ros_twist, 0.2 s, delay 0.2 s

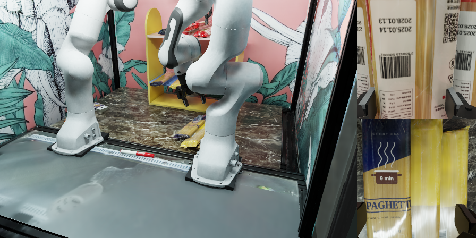R 258 -135 139, 2 -34 -94, -16 -93 33, 85. L 611 -49 464, 12 -7 -99, 4 100 -6, 61. Camera -897 -459 598, 86 30 -41, 33 -94 0

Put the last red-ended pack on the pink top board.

right_twist: {linear: {x: -0.013, y: 0.009, z: -0.068}, angular: {x: -0.07, y: 0.04, z: 0.00}}
right_gripper: {position: 0.085}
left_twist: {linear: {x: 0.021, y: -0.003, z: -0.021}, angular: {x: 0.00, y: 0.00, z: 0.00}}
left_gripper: {position: 0.022}
